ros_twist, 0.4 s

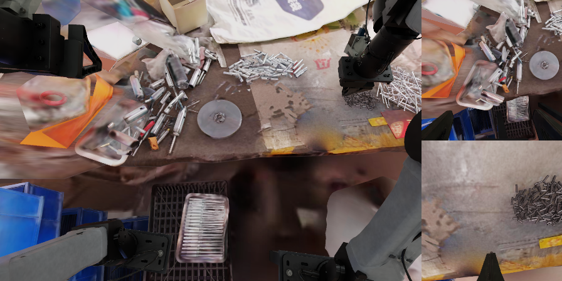R 435 -280 75, 4 0 -100, 1 -100 0, 1. L 276 274 301, 48 0 -88, -1 -100 -1, 92. Camera 53 1 545, 40 10 -91, 12 -99 -6

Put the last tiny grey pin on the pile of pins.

right_twist: {linear: {x: 0.070, y: -0.158, z: -0.060}, angular: {x: -0.02, y: -0.06, z: -0.06}}
right_gripper: {position: 0.000}
left_twist: {linear: {x: 0.000, y: 0.000, z: 0.000}, angular: {x: 0.00, y: 0.00, z: 0.00}}
left_gripper: {position: 0.092}
